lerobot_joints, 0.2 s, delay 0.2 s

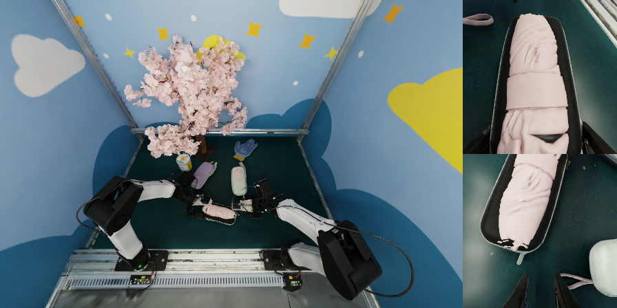R joints 29 74 30 -19 -27 -65, 208 -126 55, 16 57 -81, 98 3 21, 27. L joints -26 105 47 -21 48 75, 213 56 27, -24 -72 -65, -96 29 3, 80. Camera -52 -54 803, 63 -2 -78, -1 -100 2
{"right_j1.pos": 28.5, "right_j2.pos": 74.3, "right_j3.pos": 29.6, "right_j4.pos": -19.1, "right_j5.pos": -27.0, "right_j6.pos": -64.9, "right_grip.pos": 30, "left_j1.pos": -26.5, "left_j2.pos": 105.3, "left_j3.pos": 47.3, "left_j4.pos": -20.6, "left_j5.pos": 48.1, "left_j6.pos": 75.2, "left_grip.pos": 89}

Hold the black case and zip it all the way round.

{"right_j1.pos": 29.9, "right_j2.pos": 70.8, "right_j3.pos": 27.0, "right_j4.pos": -19.2, "right_j5.pos": -26.4, "right_j6.pos": -42.9, "right_grip.pos": 31, "left_j1.pos": -26.8, "left_j2.pos": 105.7, "left_j3.pos": 47.3, "left_j4.pos": -20.4, "left_j5.pos": 46.8, "left_j6.pos": 75.0, "left_grip.pos": 43}
